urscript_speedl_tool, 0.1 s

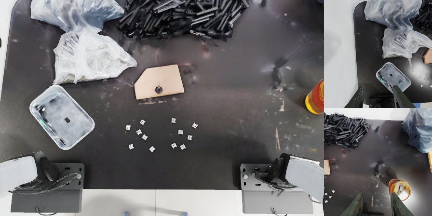R 347 554 268, -4 89 46, 100 0 8, 41. L -352 567 262, 2 94 34, 100 -1 -2, 44. Camera 865, 0 98 22, 100 0 0

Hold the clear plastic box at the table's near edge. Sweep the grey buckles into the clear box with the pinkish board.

speedl(in_tool([-0.012, -0.130, 0.076, 0.26, -0.04, -0.53]), a=5) # right
rq_move(178) # right
speedl(in_tool([-0.074, 0.080, 0.081, -0.09, -0.39, 0.22]), a=5) # left
rq_move(155) # left
